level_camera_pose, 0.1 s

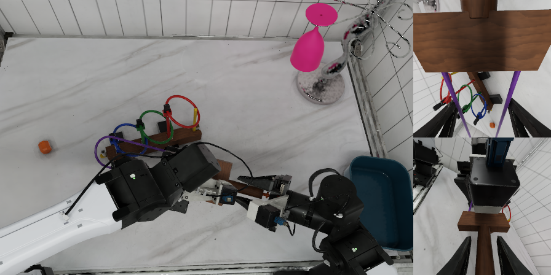R 112 641 187, -90 24 37, 19 -56 81, 41. L -4 654 223, 21 85 48, -19 51 -84, 73. Camera 849, 6 90 42, 100 -6 0
R528660297410524537519444581041 L499663306521585548481551416073

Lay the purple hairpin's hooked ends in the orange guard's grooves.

R530664297413528540521448583042 L497663306520585549481552417061
